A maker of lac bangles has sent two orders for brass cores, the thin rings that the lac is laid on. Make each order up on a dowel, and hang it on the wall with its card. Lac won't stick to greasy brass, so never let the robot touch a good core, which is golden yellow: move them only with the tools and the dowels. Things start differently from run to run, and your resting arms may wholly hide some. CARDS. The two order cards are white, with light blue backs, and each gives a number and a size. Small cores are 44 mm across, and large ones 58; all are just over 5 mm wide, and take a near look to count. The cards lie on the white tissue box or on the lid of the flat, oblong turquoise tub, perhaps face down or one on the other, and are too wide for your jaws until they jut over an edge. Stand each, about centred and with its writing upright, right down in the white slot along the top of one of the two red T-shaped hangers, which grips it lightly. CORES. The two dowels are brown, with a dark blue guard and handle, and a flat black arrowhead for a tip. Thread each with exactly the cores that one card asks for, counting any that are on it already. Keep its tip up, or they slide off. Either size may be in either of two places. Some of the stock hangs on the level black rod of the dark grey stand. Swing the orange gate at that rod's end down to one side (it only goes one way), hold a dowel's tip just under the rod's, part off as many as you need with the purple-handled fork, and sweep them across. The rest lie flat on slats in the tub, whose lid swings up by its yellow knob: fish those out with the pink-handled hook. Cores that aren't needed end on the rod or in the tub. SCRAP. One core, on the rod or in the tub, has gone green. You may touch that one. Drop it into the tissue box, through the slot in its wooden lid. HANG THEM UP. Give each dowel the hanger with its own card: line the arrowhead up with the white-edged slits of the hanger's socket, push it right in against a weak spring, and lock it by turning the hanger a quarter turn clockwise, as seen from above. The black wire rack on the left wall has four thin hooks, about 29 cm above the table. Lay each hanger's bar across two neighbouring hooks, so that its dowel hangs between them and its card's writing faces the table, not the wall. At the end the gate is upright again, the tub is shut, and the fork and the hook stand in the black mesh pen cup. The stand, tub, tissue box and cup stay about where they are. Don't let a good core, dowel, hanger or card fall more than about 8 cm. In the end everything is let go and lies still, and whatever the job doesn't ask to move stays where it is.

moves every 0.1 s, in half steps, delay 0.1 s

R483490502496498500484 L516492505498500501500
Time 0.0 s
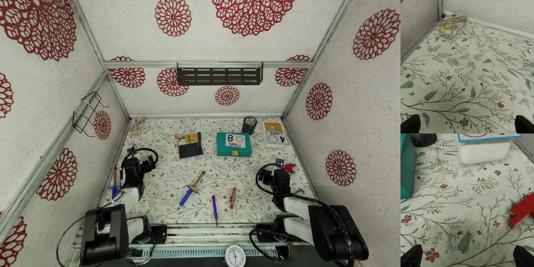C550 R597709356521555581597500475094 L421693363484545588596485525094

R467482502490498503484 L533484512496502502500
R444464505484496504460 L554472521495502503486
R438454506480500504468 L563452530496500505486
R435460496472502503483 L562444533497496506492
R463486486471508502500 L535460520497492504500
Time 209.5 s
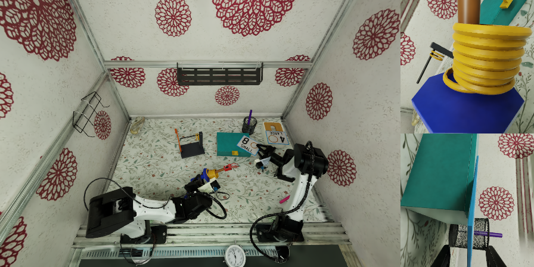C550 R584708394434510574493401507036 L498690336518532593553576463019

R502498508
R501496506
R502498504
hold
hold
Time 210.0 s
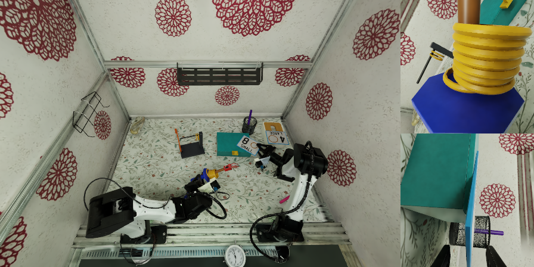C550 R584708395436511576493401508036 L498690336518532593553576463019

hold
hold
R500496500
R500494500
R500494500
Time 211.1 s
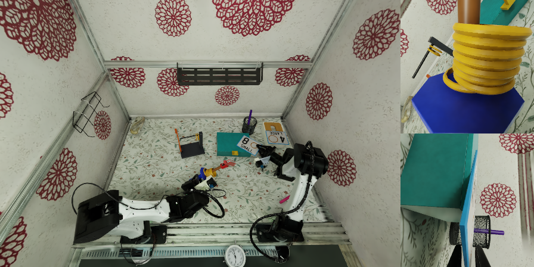C550 R585707395436511576494401509012 L496688335521539590560567457019

R499486498502498499489 L508510489448508471490
R498492496500498500490 L511512490447510472490
R498494496 L518510491446512470490
R498502496 L525504491445512468490
R498502496 L533500494447512467490
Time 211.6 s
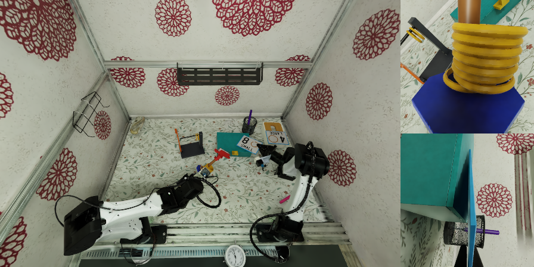C550 R585705396436510576493401507002 L494688336531557576571540442019

R498502496 L537496494447514464490
R498490496 L544496497447514464490
R498478496 L547498500446516465490
R496450497 L554500503446516465490
R493426499504498500499 L556496504447516464490
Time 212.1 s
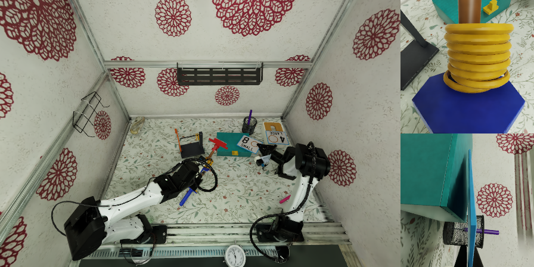C550 R585703396436511576493401509002 L498686340544569558576506435019

R492440497 L547494495461516473490
R477446503509494500499 L547492495465516473490
R464454510509490500499 L548490497466516475490
R457446516513490500499 L548488506466514475490
R454424524521488498499 L551486511468512474490
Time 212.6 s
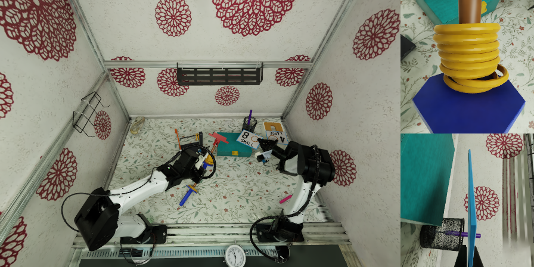C550 R581692397433508574492400503002 L503686344555572541574481435019

R454412529528488497499 L553484510467514472490
R452412530529488496499 L554484512467514472490
R465432523523492497499 L547484507472514476490
R464430521524492499499 L546484505474514477490
R461424525526492498499 L548484504474514477490
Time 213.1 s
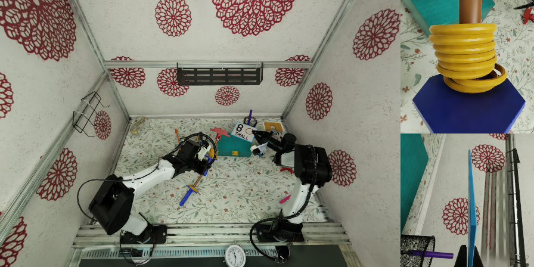C550 R572679401427500568490401490002 L509685350564571530570462440019

R454412529532490497499 L550486510472514476490
R462424522528494497499 L541488505475512479490
R464426521528494497499 L532488497480512483490
R462424522528492497499 L527486490485512485490
R454410529532490497499 L525486491488512486490
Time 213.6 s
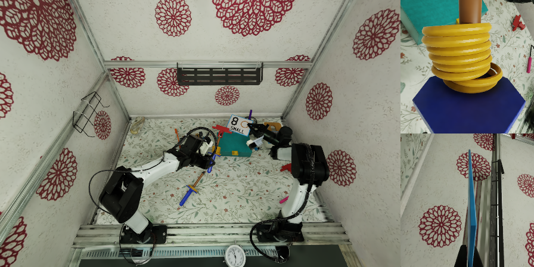C550 R563668405422493562490403477002 L514684353570568522566449445019

R462430522526492498499 L523488492489512488490
R462444518521494498499 L519490492493512490490
R465458516519494497499 L519488492494512492490
R465456519520494499499 L516488492495512491490
R471462518519496497499 L516488492495512491490
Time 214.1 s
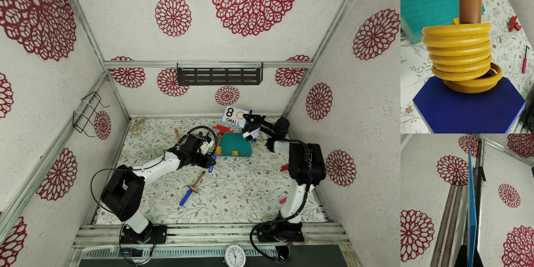C550 R555654408418485555491408462002 L515684354572567519565446446019

R474486507514496497499 L513494491495510494490
R479506500510498497499 L509496491497508495490
R481512494508500498499 L505498493499506498490
R484512495506500499499 L502498495
R489514492506502499499
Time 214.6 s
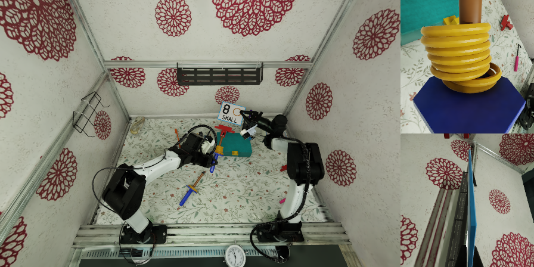C550 R550649408415483551491411456002 L517683353575565515560443445019

R493512490507504501499
R494512489509504500499
R495506487509504500499
R497498490512504501499
R499494494512506501499
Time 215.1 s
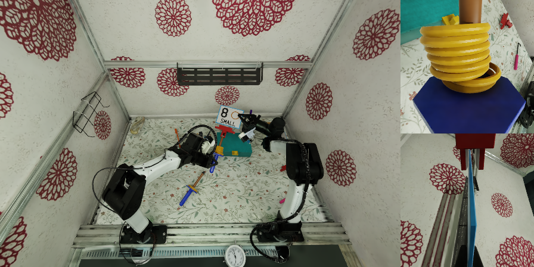C550 R549653406415484550492410457002 L517683352575565514560443444019

R500488496512506501499
R499488498512506501499
R502486499512506501499
R502484499512506501499
R503486501509506500499
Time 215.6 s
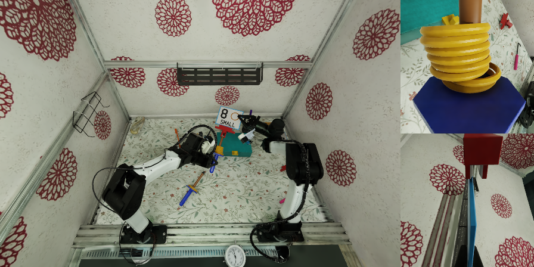C550 R548654405415484550491411456002 L517683352575565514560443444019

R501490502507504501499
R501492502
hold
hold
hold
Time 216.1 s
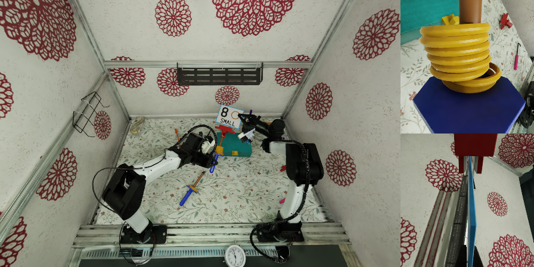C550 R548652405416481551491413452002 L517683352575565514560443444019

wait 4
R501504497497504499499
R500506496497506499499
R501508493497508499499
R499504494497508499499
R501500497497506499499
hold
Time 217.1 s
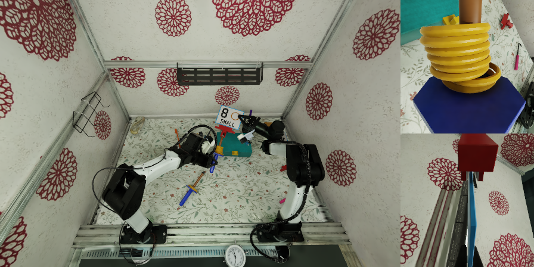C550 R548653404418482554489412453002 L517683353575565514560443444019

hold
hold
hold
hold
hold
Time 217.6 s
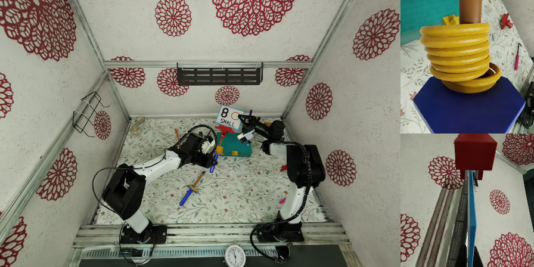C550 R548653404418482555488412454002 L517683353575565514560443444019

hold
hold
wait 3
R499500498
R499502498
R497504495
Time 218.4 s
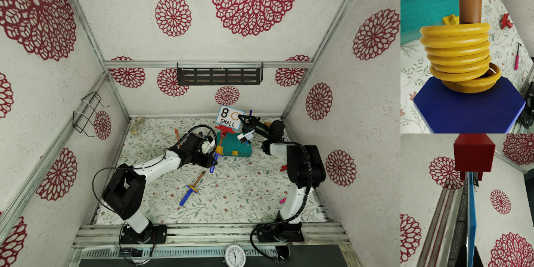C550 R548653404418483555488412455002 L517683353575565514560443444019

R495504494498500501499
R494504492
R493502490498502501499
R493504488
R493506486
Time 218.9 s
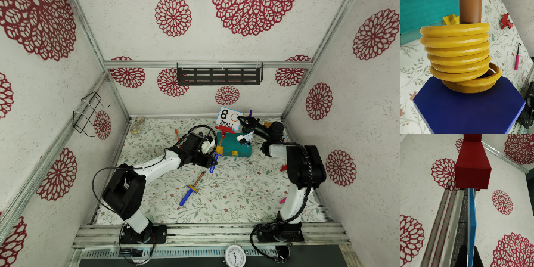C550 R548654403419484556488411457002 L516683352575565514560443444019

R492506489
R491506487
R487506484
R487506484502494499499 L504498503
R486504487502494499499 L502498504
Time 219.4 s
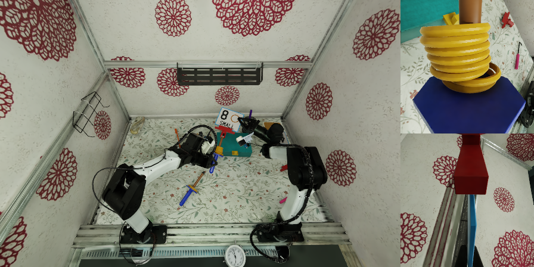C550 R548655402421483559487410458002 L516683352574566514561443445019

R486504487504492498499 L502498504
R486504487504492498499 L502498504
R486504487501492497499 L504498503
R486504487501492497499 L502498504
R487504489501492497499 L502498504
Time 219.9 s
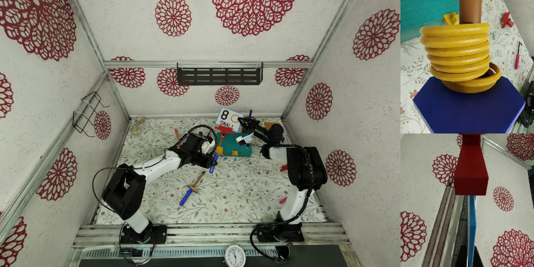C550 R548655402421483559487411457002 L516683352574566514561443445019

R488504490501492497499 L502498504
R488504490499492498499 L504498503
R488506490499492498499 L502498504
R488506490499492498499 L502498504
R489506492499492498499 L502498504
R489506492499492498499 L502498504
R489506492497494499499 L502498504
R492506493497494499499
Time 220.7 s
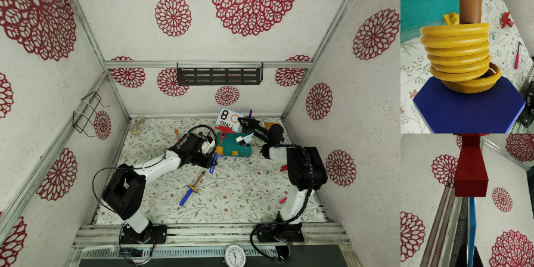C550 R547655401420483557487411456002 L516683352575565514560443444019

R497504499
R504504503
R504504503
R503502501
R504502503
R503502501
R503502501
R501502502
R501502502
R501502502
R503502501498500501537
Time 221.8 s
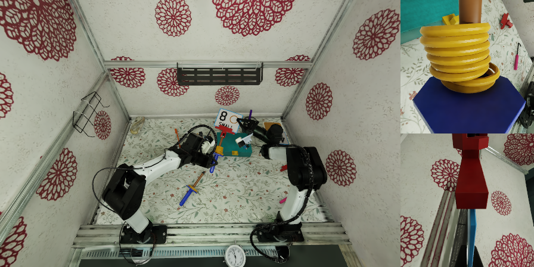C550 R546655400419483557488411456002 L517683352575565514560443444019

R503502501498500501537
R505500506501504502523
R519490519504514503500 L496510488493502504490
R521490523505516504500 L493512486491502505490
R520490521505514504500 L493512486491502505490
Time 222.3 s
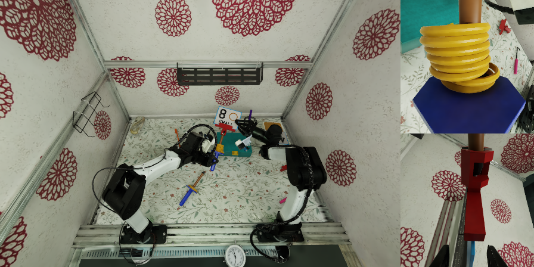C550 R544657397415485551490410457038 L517681354576563517559444442019

R516490517504512503500 L493512488491502505490
R512492514504510503500 L496510488492502502490
R510494511503506501500 L498506492
R506494508 L499502494
R505496504 L500500496
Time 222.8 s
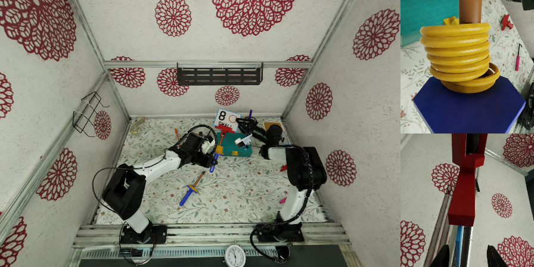C550 R545656399418484555489410457038 L517683353575565515561444444019

R501496502
R511500494
R519504488
R541510471
R554518453
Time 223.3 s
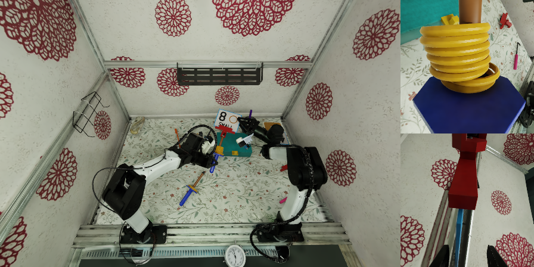C550 R548655400420483557488411456038 L517683352575565514560443444019

R553520442497494499500
R543504441502492499500
R519488450506490499500
R502484461506488499500
R491488471504490498500
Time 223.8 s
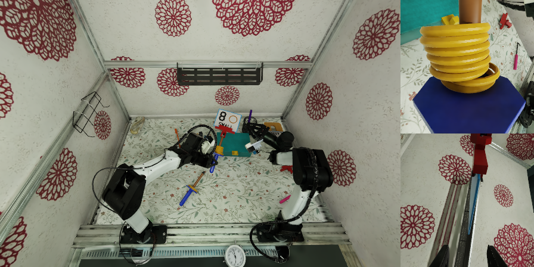C550 R560660395421483559487410457038 L517683352575565514560443444019

R490492476501490497500
R491498478495496503500 L484498508504492503490
R490500476490500507500 L466494518507486505490
R490506476482506514500 L441490529515476510490
R489508479479514520500 L419486536521468514490
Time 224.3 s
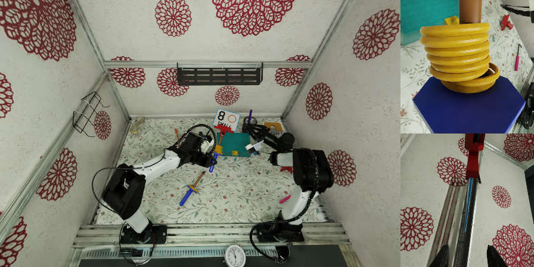C550 R560660393421483560489409460038 L514683354574565517563444446019

R489504483481514519500 L420482533523468513490
R487506484478516523500 L418480537525468514490
R491504487477520526500 L417484539526466516490
R493504486478518523500 L423490538524468515490
R493504488479518525500 L420486542526466516490
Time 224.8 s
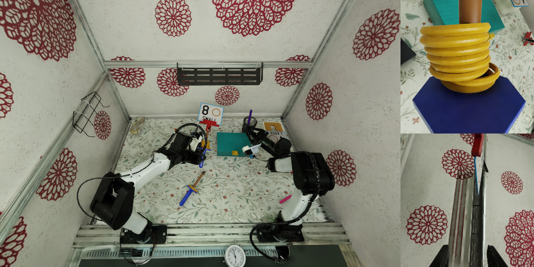C550 R558663391430483569496404473038 L501681360565568535575453453019

R494506489477520526500 L416484547529466516490
R493508488478518523500 L422482541528468515490
R493508486476520524500 L417480544531466515490
R496510488476522526500 L414480547531464515490
R496514488475518525500 L421480544530468514490
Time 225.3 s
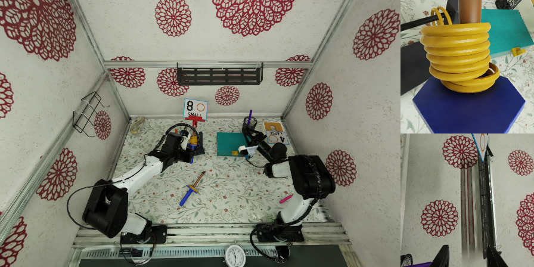C550 R557665390442484580508401486038 L486681366550568554587465464019

R498520488473520526505 L416478547531466515490
R498522488471520527505 L414476547532464517490
R497518486475518525500 L421476544531466515490
R498520488473520526500 L415474545533464515490
R500524487471522527500 L410474548533462516490
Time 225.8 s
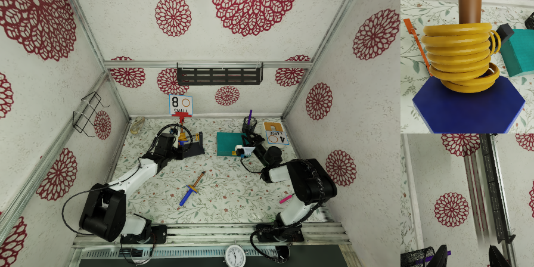C550 R556668389453488588519402497042 L473682372535565568594474476019

R497524486472518524500 L416472542533466515490
R499524485472518524500 L412470547533464516490
R500526487471520527500 L410470548536462517490
R499528485472518524500 L416472542533464516490
R498530483470520525500 L411476545532462517490
